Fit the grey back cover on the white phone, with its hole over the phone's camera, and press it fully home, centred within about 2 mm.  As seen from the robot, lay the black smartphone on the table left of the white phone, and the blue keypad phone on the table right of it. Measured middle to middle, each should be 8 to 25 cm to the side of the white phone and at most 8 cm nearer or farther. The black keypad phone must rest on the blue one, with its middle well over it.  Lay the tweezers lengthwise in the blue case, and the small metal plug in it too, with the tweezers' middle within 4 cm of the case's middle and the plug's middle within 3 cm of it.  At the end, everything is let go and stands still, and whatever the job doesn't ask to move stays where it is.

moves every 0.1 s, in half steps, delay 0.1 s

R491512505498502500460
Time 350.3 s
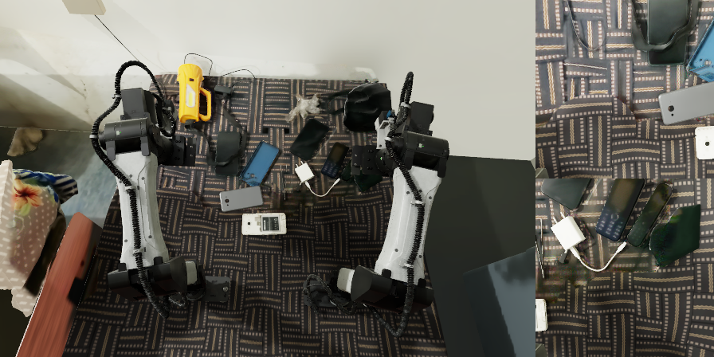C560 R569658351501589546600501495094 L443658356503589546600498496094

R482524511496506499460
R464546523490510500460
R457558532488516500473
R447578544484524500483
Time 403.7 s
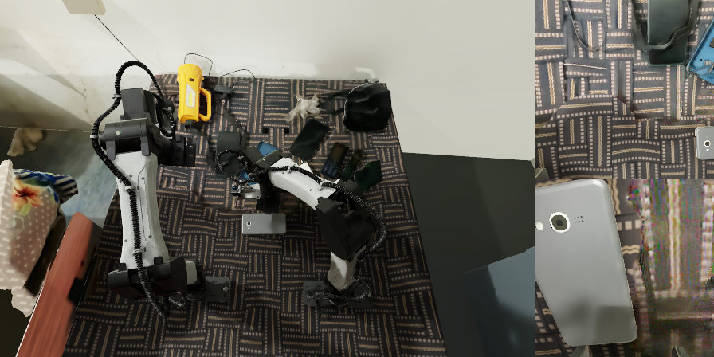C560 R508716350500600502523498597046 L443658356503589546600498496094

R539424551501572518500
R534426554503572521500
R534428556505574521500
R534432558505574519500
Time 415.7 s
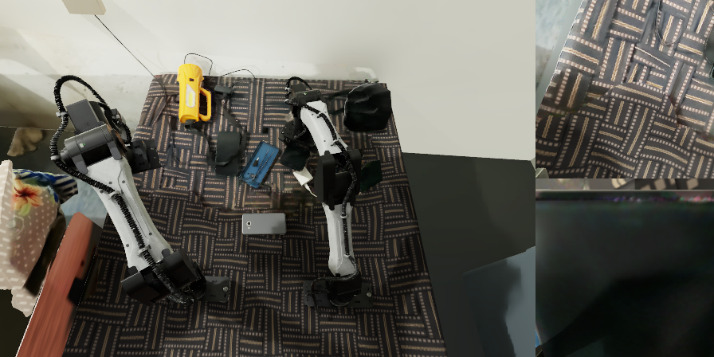C560 R530712397505600507590499457088 L417658348486588545594498534094

R445450463513480506490 L478500488500490500500
R437448452513478506490 L476500488500488500500
R447444463515482506490 L479502491500492500500
R445446461515482506490 L488500496
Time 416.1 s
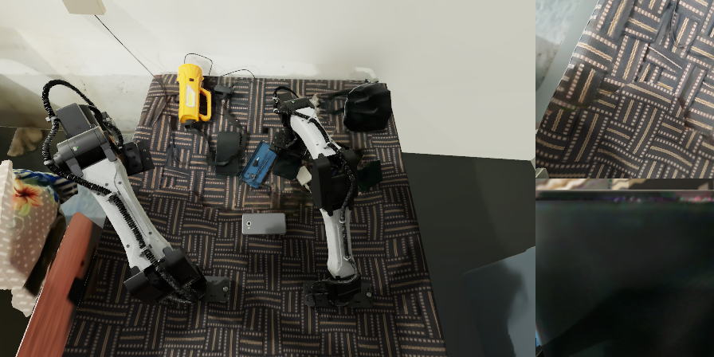C560 R521714389504600504594498466088 L414658346483588544592498539094

R446450457513482506490 L492500499
R441456448509480505490 L496502501
R448454457511482508490 L496500501
R446456457511482508490 L496500501
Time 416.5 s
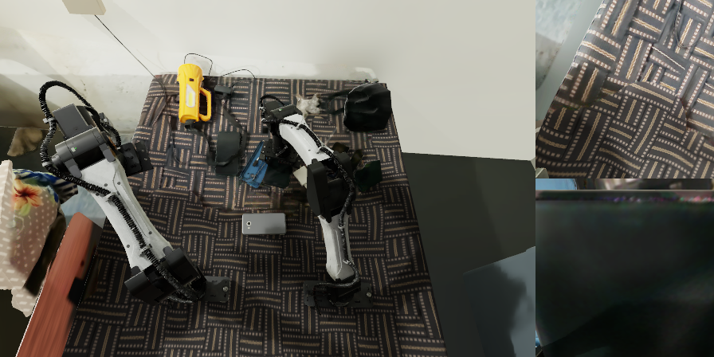C560 R513715382503600502597497475088 L414658346483588544592498539094

R447456451509482507490 L496500501
R442458444509480507490 L496500501
R451456454509484507490
R449458454509484507490
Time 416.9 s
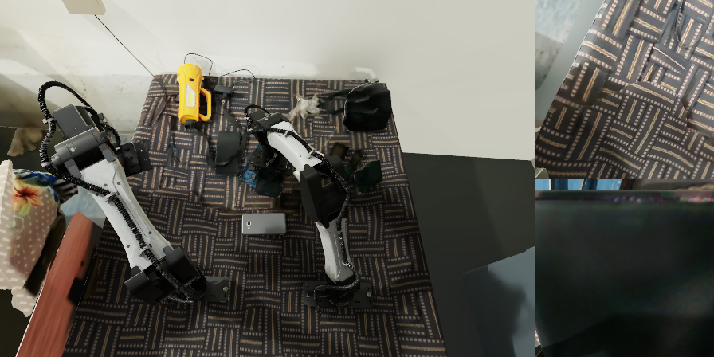C560 R504716373503600499599497485088 L414658345483588543592498540094

R449460452509486507490
R444462441507486505490
R451460450509490507490
R449460450509492507490
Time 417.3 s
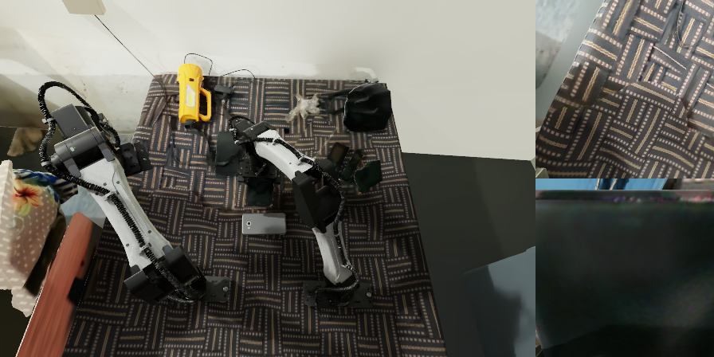C560 R496717365504600497600496494088 L413658346483589543592498540094

R451462448509494507490
R444462443507494507490
R455462452509496509490
R453464450509498509490
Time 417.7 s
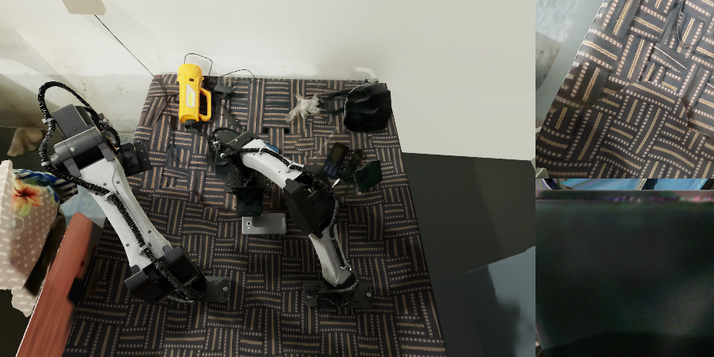C560 R487718356505600496600495500088 L413658346483589543592498540094

R454468446507500507490
R444468441507500507490
R453466450507500509490
R451472450507502509490
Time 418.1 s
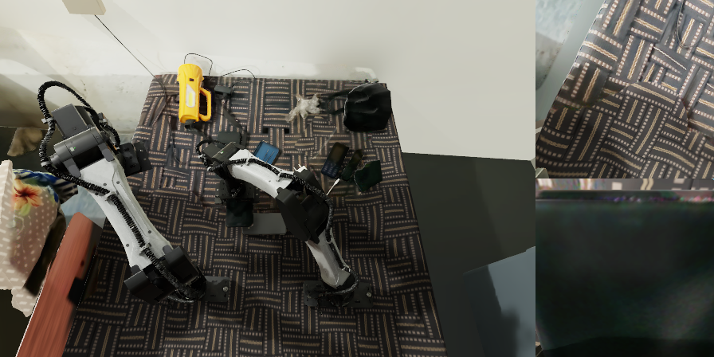C560 R479719347505600496600495504088 L413658346483588543592498540094

R451476450507504507490
R444482445507506507490
R452482454507504507490
R459506467507504507490
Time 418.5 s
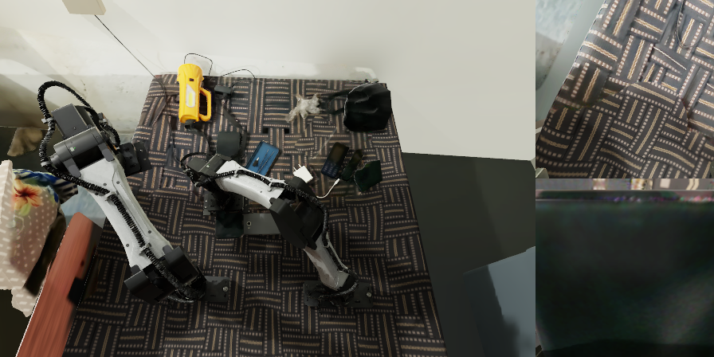C560 R473719340504600496600496504088 L413658346483588543592498540094

R471524481507506507490
R476538486505506505490
R486538488504506503490
R487532490504504503490
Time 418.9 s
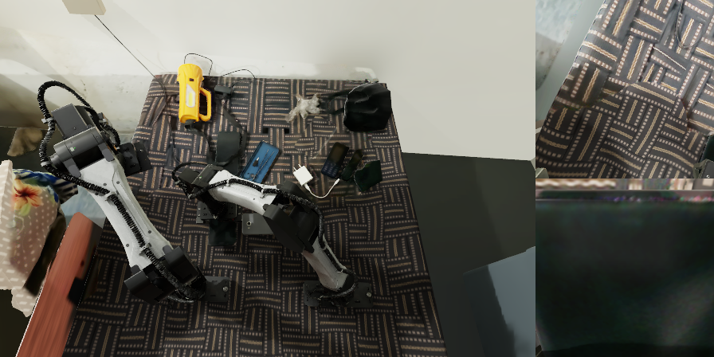C560 R468725336503600497600497503088 L413658346483588543592498539094

R491524495505504505490
R496518499505504505490
R498516500
R498514500
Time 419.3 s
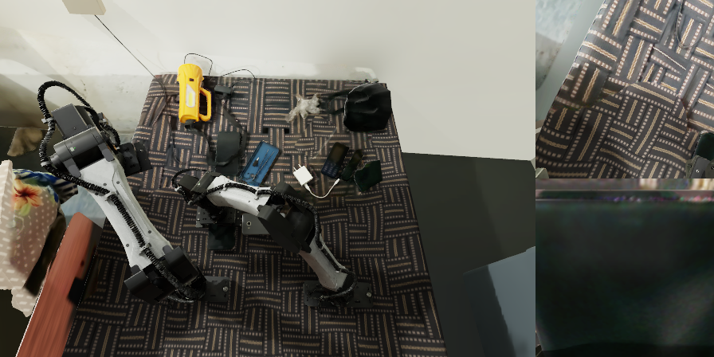C560 R467729335503600498600497502088 L413658346483588543592498539094

R498512498
R500512498
R500512498
R500508498
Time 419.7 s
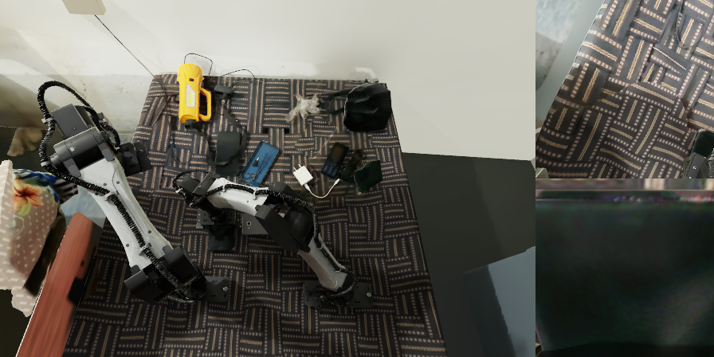C560 R467732335502600498600498502088 L413658346483588543592498539094

R503506496
R505506495
R507506495
R507504495
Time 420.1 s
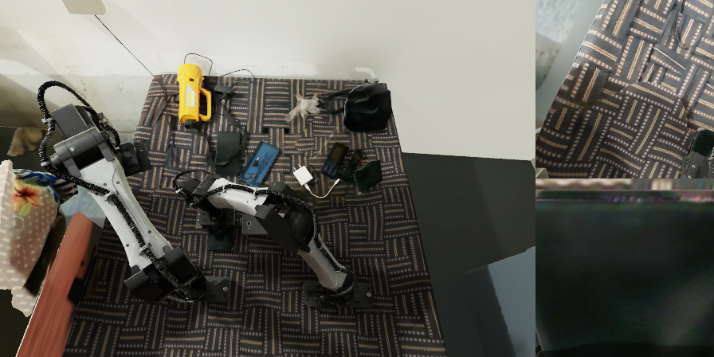C560 R466732336501600499600499502088 L413658346483588543592498539094

R507504493
R507504495
R507504495
R507504493
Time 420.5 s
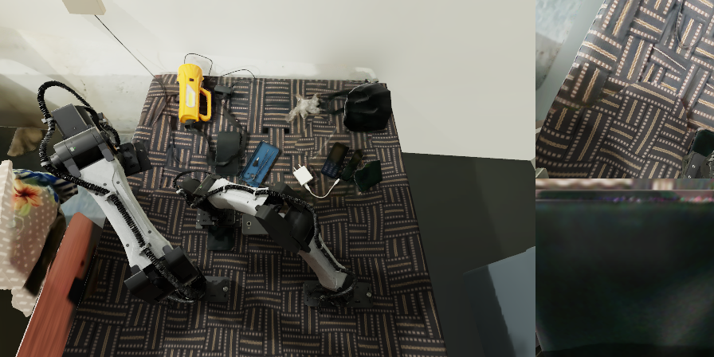C560 R466732336500600499600500502088 L413658346483588543592498539094

R507504495
R507504495
R507504495
R507504495
R507504495
R507504495500500498514
R507504495500500498507
R507504495500500498506
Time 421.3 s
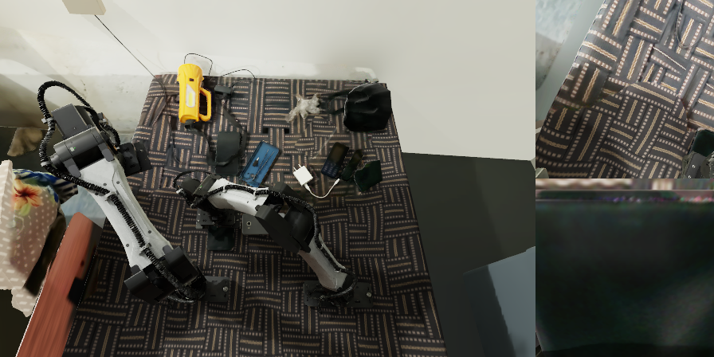C560 R467732336501600499600499501092 L413658346483588544592498539094

R505504495
R505504495
R505504495
R505490495
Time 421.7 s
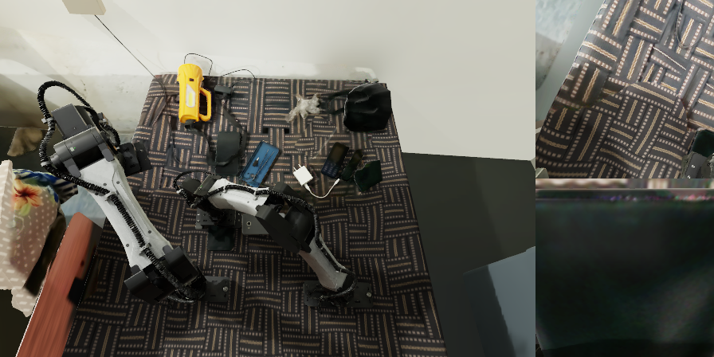C560 R467732336501600499600499501093 L413658346483588544592498539094

R505474495
R505446495
R507418497
R530390513502502500500
R552370530506508503500
R597380552510514504500
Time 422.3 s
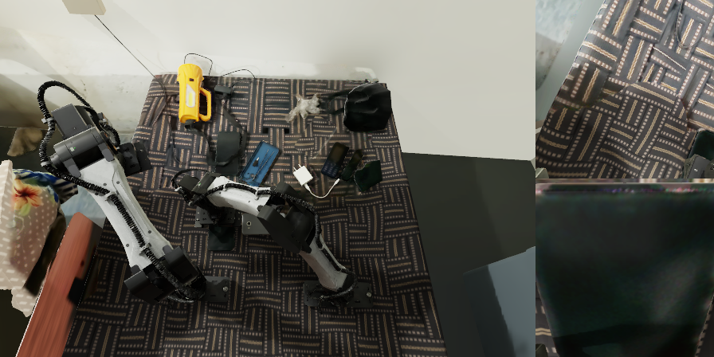C560 R469726335503600498600497500093 L413658346483588544592498539094

R632396577513518506500
R657422585514520504500
R661442584514518500500
R651450586518514501500
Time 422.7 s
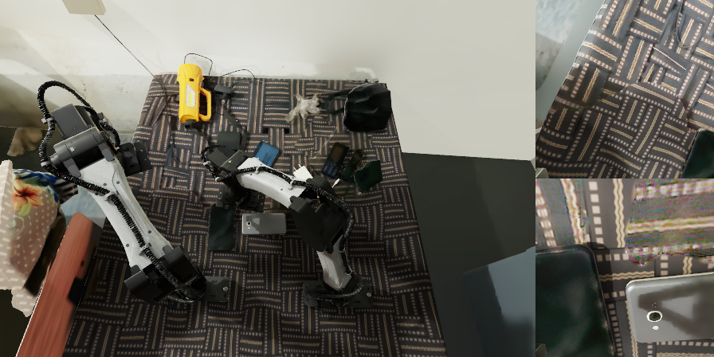C560 R491716348500600500599500484093 L413658346483588544592498539094

R642450587520512501500
R641446593524510504500
R641444595524510502500
R643446593524510500500
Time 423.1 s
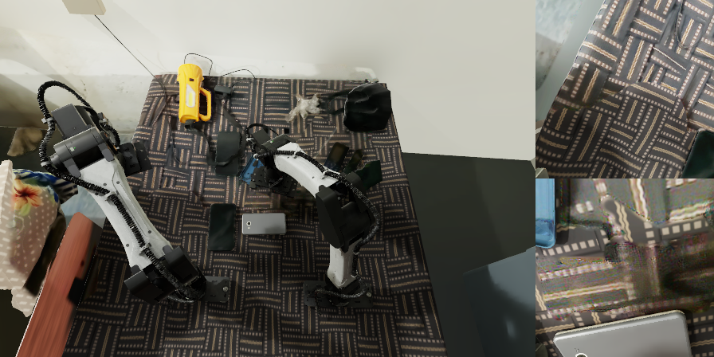C560 R514713361499600504596502472093 L413658346483588544592498539094

R644446591524510500500
R643442593527510498500
R642436599529510498500
R634434604529508496500
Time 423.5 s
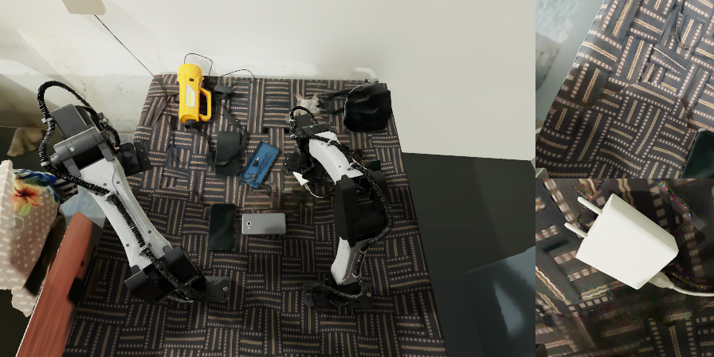C560 R536711371500600508592503461093 L413658346483588544592498539094

R630440599525508496500
R614458585519506495500
R600466570515504494500
R575466554513502496500
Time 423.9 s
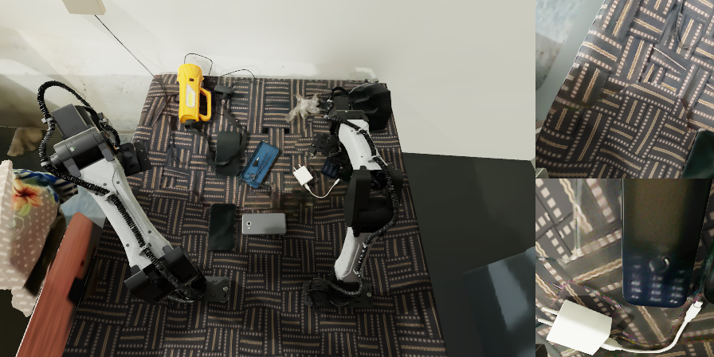C560 R558706386502598517588507452093 L413658346483588544592498539094

R556464545513500496500
R534466530510498498500
R519470519509496497500
R510472514507496497500
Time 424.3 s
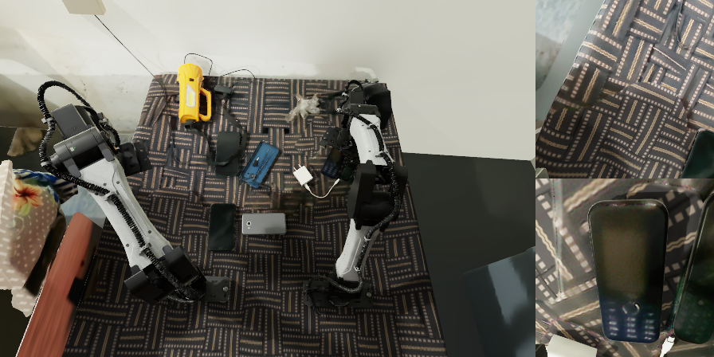C560 R564705391503598520587507451093 L413658346483588544592498539094

R508474513506496499500
R508474513506498499500
R508474511506498499500
R507478507
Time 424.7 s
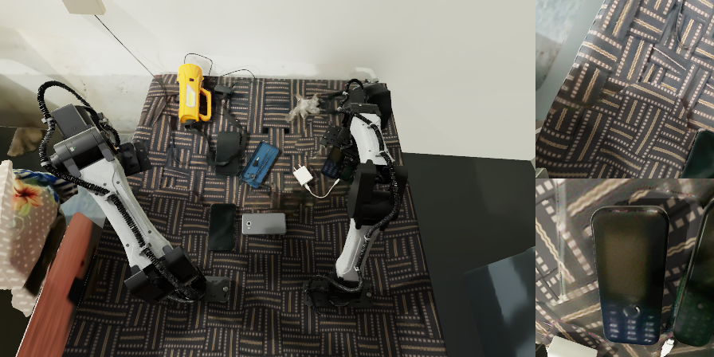C560 R564704392503598522588508452093 L413658346483588544592498539094

R506486501
R502492498
R500492500
R500494500
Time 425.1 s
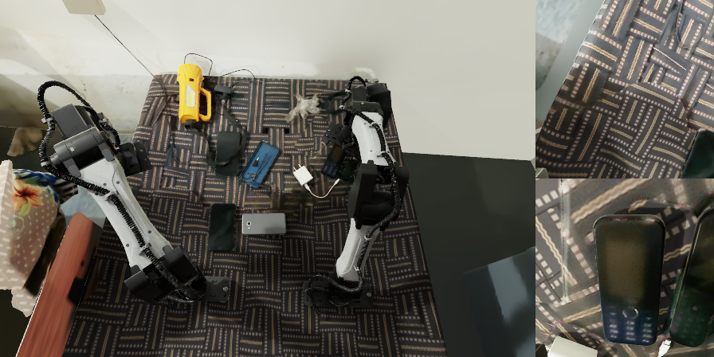C560 R565703392503597522588508453093 L413658346483588544592498539094

R500496500
R500496500
R500496500
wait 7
R499514504500498500475
R498530510498498500475
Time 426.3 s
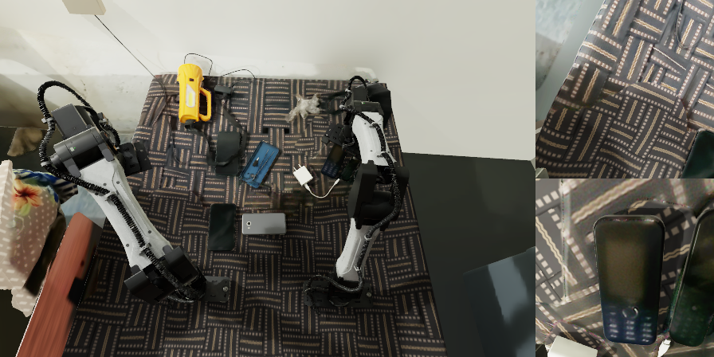C560 R565702392503597522588508453082 L413658346483588544592498539094

R500554514494496499487
R499572518494496499500
R499588520492496501500
R498582514492496501500
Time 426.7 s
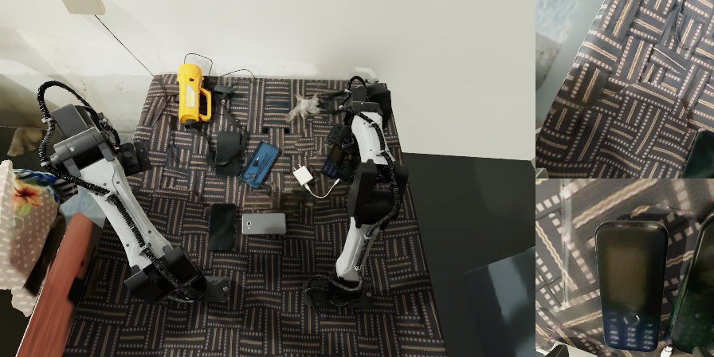C560 R565706394503598522588507454069 L413658346483588544592498539094

R498574512494496501500
R500564512
R500564512
R500566510
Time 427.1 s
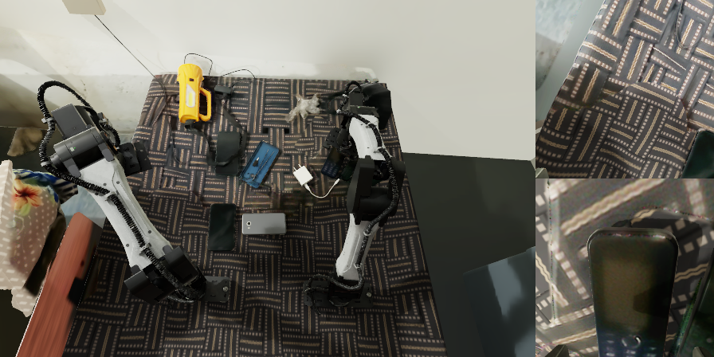C560 R566711395503598522589507454069 L413658346483588544592498539094

R499562506494500501500
R499558504494500501500
R499558504494500501500
R500560502494500501500
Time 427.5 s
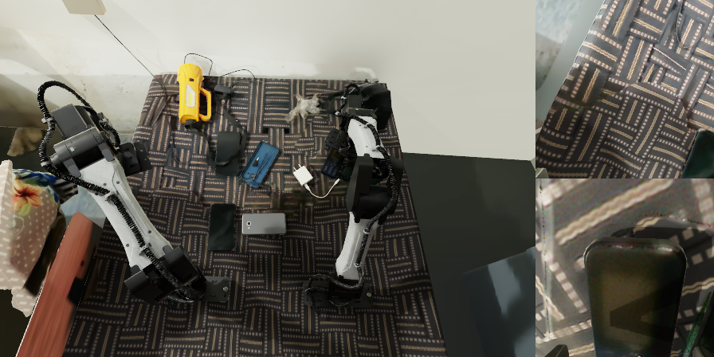C560 R566714396503598522589507455069 L413658346483588544592498539094

R500560502492500501500
R500556500492500501500
R500548500494500501500
R500542500
